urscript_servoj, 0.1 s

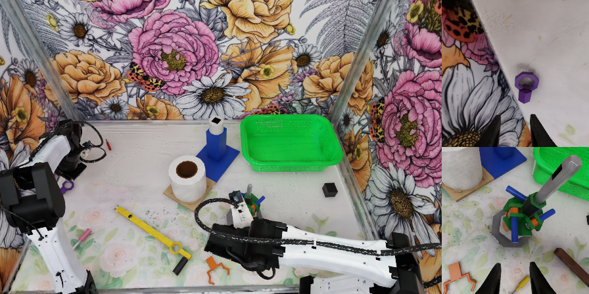R joints 74 69 58 -67 43 53, 169 -128 176, 70 -5 -72, 18 -95 24, 32. L joints 15 118 94 -54 -29 38, 403 491 84, 6 51 -86, -34 -80 -50, 32. Camera -145 -50 876, 65 -1 -76, -2 -100 0
servoj([1.2868, 1.2005, 1.0055, -1.1695, 0.7467, 0.9270]) # right
rq_move(166) # right
servoj([0.2546, 2.0520, 1.6364, -0.9446, -0.5025, 0.6635]) # left
rq_move(166) # left

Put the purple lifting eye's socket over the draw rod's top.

rq_move(163) # right
servoj([0.2659, 2.0780, 1.6070, -0.9919, -0.5301, 0.6784]) # left
